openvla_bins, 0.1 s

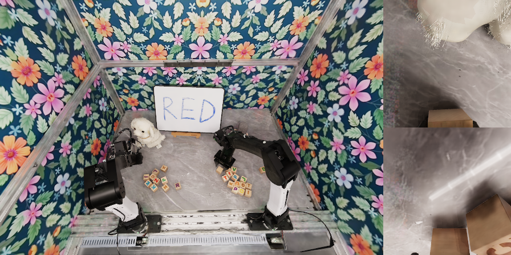R 167 228 889, -13 74 65, 80 47 -38, 43. L -319 184 941, 9 11 99, 99 -13 -8, 31. Camera 875, 0 -62 -79

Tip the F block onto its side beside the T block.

128 130 129 128 128 128 113 128 128 128 128 128 128 0
